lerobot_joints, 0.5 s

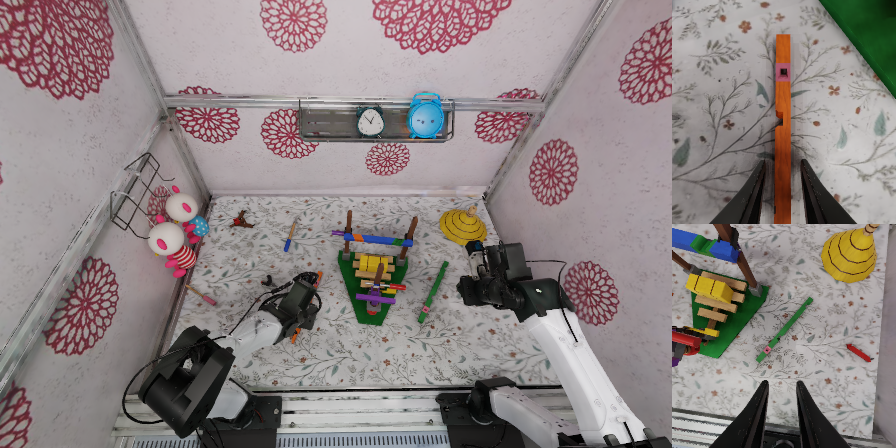R joints 7 61 62 -62 -1 0, 249 -272 204, 49 6 -87, 13 -99 0, 29. L joints -34 83 32 -11 -7 -14, 266 159 22, 48 -15 -87, -32 -95 -1, 37. Camera -93 83 909, 62 -3 -79, -2 -100 2
{"right_j1.pos": 6.8, "right_j2.pos": 61.0, "right_j3.pos": 61.6, "right_j4.pos": -61.6, "right_j5.pos": -1.3, "right_j6.pos": 0.0, "right_grip.pos": 32, "left_j1.pos": -33.5, "left_j2.pos": 82.7, "left_j3.pos": 31.7, "left_j4.pos": -10.6, "left_j5.pos": -7.4, "left_j6.pos": -14.5, "left_grip.pos": 40}

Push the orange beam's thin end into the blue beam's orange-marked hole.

{"right_j1.pos": 6.8, "right_j2.pos": 61.0, "right_j3.pos": 61.6, "right_j4.pos": -61.6, "right_j5.pos": -1.3, "right_j6.pos": 0.0, "right_grip.pos": 32, "left_j1.pos": -33.6, "left_j2.pos": 83.0, "left_j3.pos": 31.0, "left_j4.pos": -9.5, "left_j5.pos": -6.6, "left_j6.pos": -14.3, "left_grip.pos": 41}
